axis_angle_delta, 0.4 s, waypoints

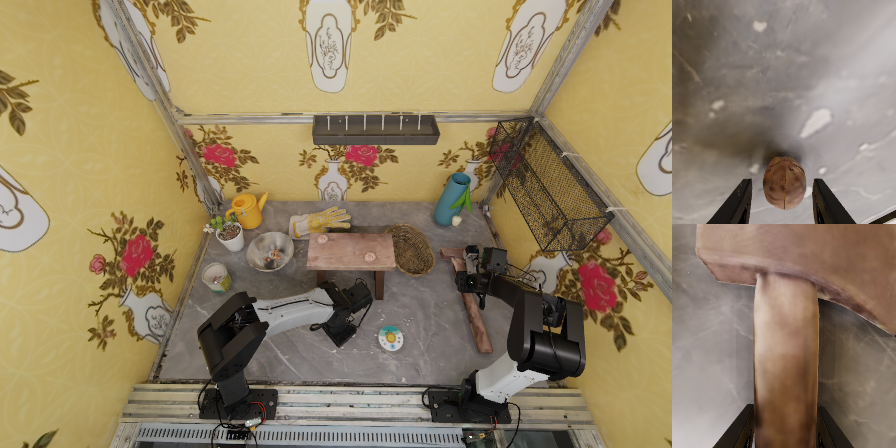R 362 -387 22, 50 0 -87, -1 -100 -1, 38. L 179 43 34, 2 -2 -100, -75 -66 0, 40. Camera -95 25 890, 63 3 -77, 1 -100 -2

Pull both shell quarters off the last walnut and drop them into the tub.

right position: -0.3 -0.2 -0.3; rotation: -0.36 0.49 -0.79 1.8; gripper: 2.8
left position: -0.4 0.2 -0.5; rotation: 0.50 0.82 0.27 0.8; gripper: 4.0
